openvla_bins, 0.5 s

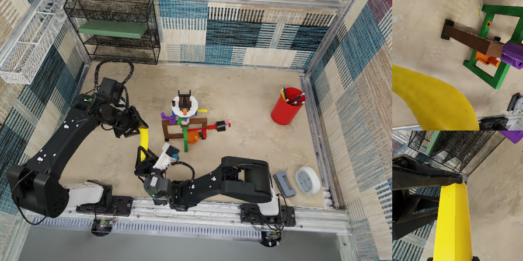R -180 69 835, -41 -77 49, 48 28 83, 24. L -193 -7 861, 49 26 83, 77 -58 -27, 28. Camera 946, 2 -49 -87

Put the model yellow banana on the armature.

128 128 128 128 129 127 0 123 126 120 128 128 128 112
